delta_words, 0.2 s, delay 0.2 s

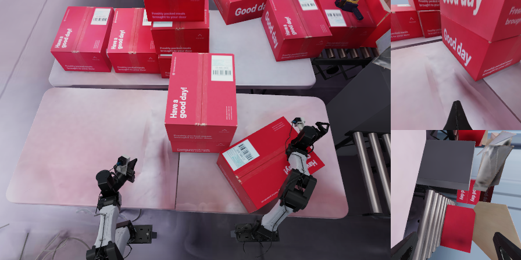R 637 1047 487, 84 22 50, 16 -98 15, 94. L -281 1065 332, 45 30 84, 89 -3 -46, 0. Camera 1248, 1 91 42, 100 -1 0

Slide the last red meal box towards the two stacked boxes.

R left 24 down 2 near 7 tipnear 3 ccw 1 tipleft 1 close 1 L right 4 up 9 tipaway 2 cw 1
